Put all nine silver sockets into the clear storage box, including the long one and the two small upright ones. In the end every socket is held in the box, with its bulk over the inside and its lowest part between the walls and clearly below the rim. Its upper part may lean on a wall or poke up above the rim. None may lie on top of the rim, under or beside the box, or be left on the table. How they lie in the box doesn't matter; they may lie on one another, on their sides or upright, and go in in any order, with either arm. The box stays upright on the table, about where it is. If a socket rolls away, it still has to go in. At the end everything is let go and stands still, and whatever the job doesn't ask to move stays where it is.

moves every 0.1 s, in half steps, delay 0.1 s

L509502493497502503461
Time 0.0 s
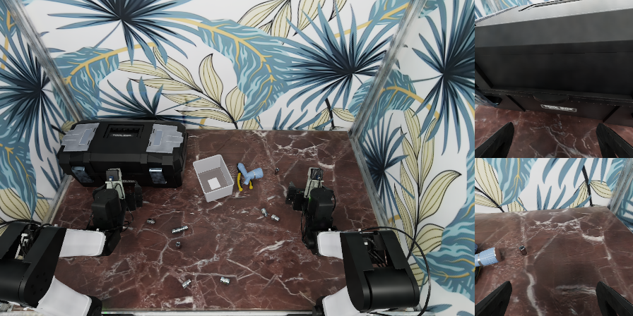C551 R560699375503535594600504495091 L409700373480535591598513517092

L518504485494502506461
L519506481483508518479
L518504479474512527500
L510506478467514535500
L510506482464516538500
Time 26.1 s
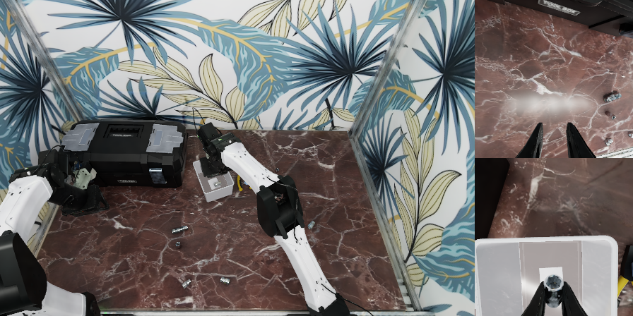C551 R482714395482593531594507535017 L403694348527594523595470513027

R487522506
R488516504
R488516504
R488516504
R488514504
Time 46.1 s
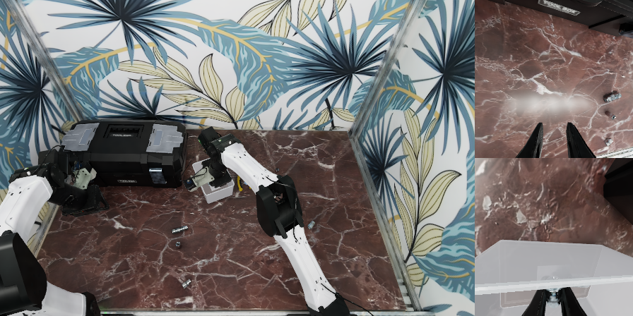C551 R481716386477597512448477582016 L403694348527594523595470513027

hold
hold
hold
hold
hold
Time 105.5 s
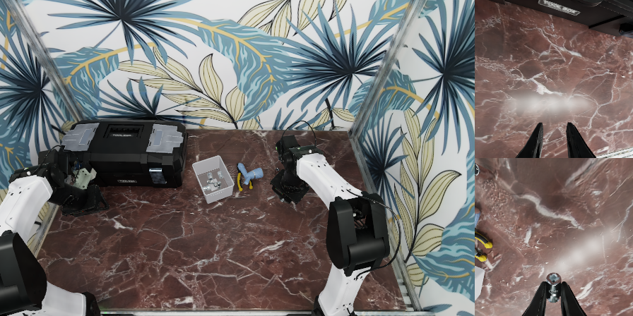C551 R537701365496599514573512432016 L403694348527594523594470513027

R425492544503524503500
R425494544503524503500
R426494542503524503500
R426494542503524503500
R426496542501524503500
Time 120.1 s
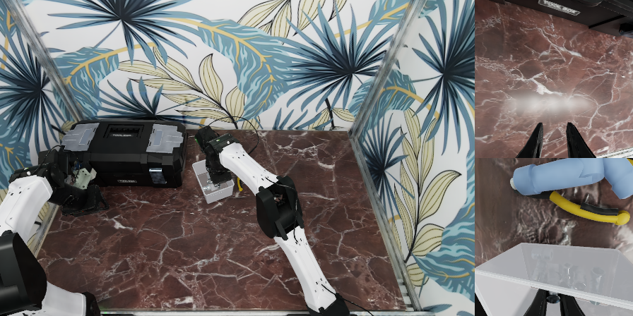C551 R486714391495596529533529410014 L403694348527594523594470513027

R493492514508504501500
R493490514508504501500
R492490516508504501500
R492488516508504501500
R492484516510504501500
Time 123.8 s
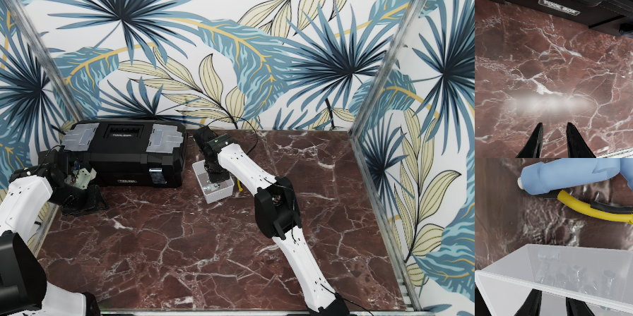C551 R486713393495594533531533411026 L403694348527594523594470513027

R500488500502500501500
R500472500505500504500
R500444500509500505500
R499418502514498509500
R497398503518498510500
R497396501518498510500
R498432499513498506500
R498466499506498502500
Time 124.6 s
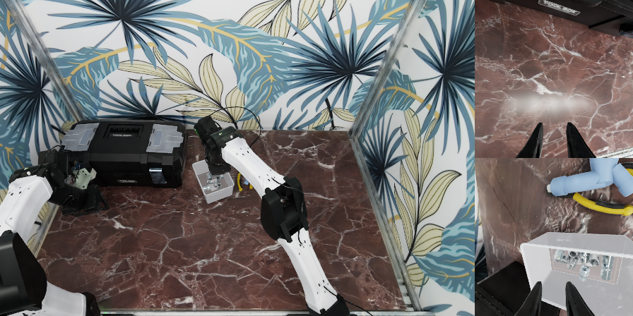C551 R485696394489590541528543414026 L403694348527594523594470513027

R498492499
hold
hold
R495500502
R497500503
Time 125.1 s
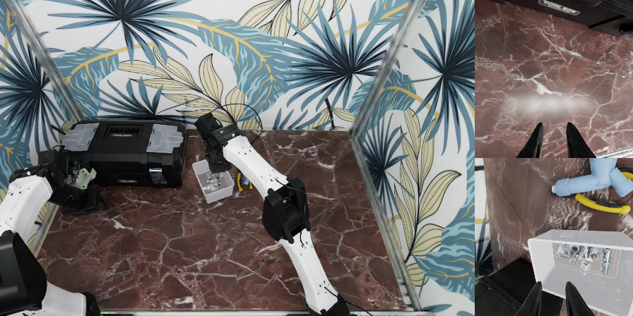C551 R486696393490591541528542414026 L403694348527594523594470513027

R497500501
hold
hold
hold
hold
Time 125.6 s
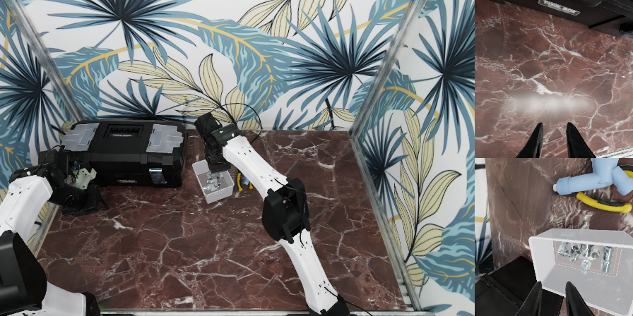C551 R485695393489590541529543414026 L403694348527594523594470513027

hold
hold
hold
hold
hold
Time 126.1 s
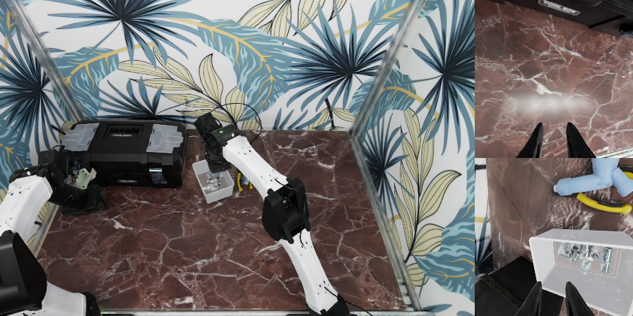C551 R485695393490590542529543414026 L403694348527594523594470513027

hold
hold
hold
hold
hold
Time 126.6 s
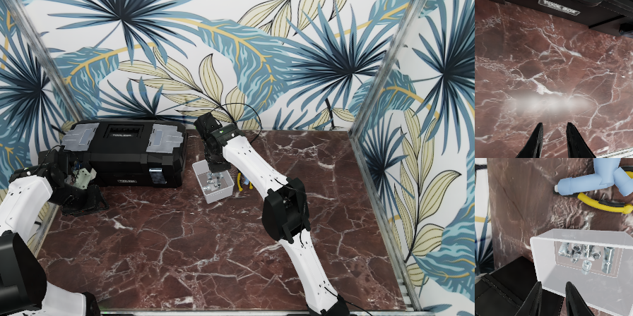C551 R485695394489590542529543415026 L403694348527594523594470513027

hold
hold
hold
hold
hold
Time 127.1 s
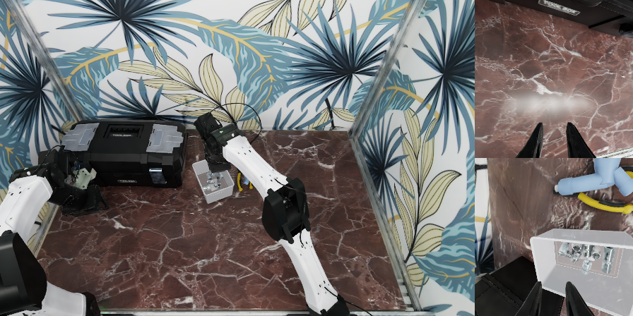C551 R485695394489590542529543415026 L403694348527594523594470513027

done
